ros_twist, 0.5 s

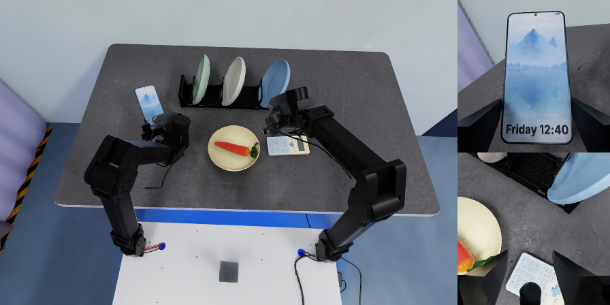R 416 -151 139, 52 26 -81, 50 -86 5, 50. L 441 288 95, 74 62 -27, 57 -79 -24, 75. Camera -99 11 882, 46 0 -89, 3 -100 1

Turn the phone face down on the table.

right_twist: {linear: {x: 0.000, y: 0.000, z: 0.000}, angular: {x: 0.00, y: 0.00, z: 0.00}}
right_gripper: {position: 0.051}
left_twist: {linear: {x: 0.037, y: 0.038, z: 0.024}, angular: {x: 1.12, y: 0.64, z: -0.12}}
left_gripper: {position: 0.068}
